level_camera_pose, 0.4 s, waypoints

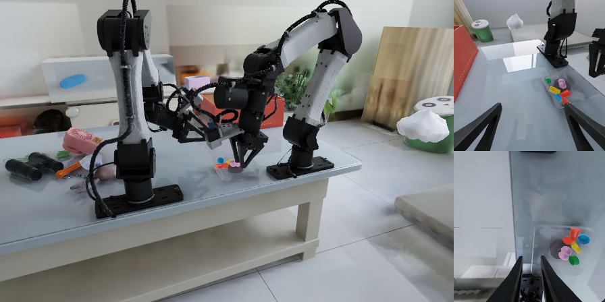R 37 330 704, -19 98 0, -40 -7 91, 27. L -72 309 870, 92 39 5, 6 -2 -100, 94. Camera 396, 0 39 92, 100 0 0
R509582426481598500460493591027 L482577467592539505506498400094

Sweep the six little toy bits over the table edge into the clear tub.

R511576426482598500461493592028 L482577467592538505506498400094
